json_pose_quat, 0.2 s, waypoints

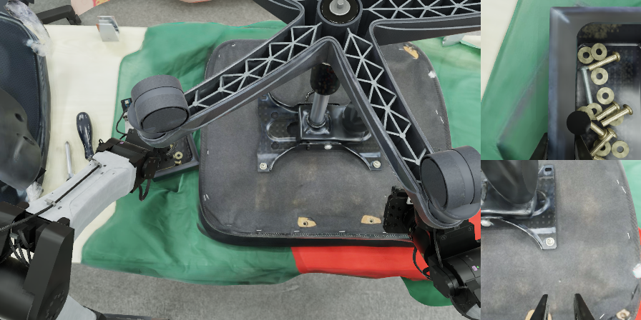R 283 -242 155, 66 1 -75, 2 -100 0, 24. L 368 251 39, 40 17 -90, 36 -93 -2, 22. Camera 62 37 909, 33 2 -94, 7 -100 0
{"right": {"position": [0.283, -0.242, 0.155], "rotation": [0.001, -0.936, -0.008, -0.353], "gripper": 0.024}, "left": {"position": [0.368, 0.251, 0.039], "rotation": [0.050, -0.958, -0.177, -0.220], "gripper": 0.022}}

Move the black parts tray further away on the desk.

{"right": {"rotation": [0.001, -0.936, -0.008, -0.352]}, "left": {"position": [0.399, 0.256, 0.080], "rotation": [0.046, -0.959, -0.165, -0.227], "gripper": 0.011}}
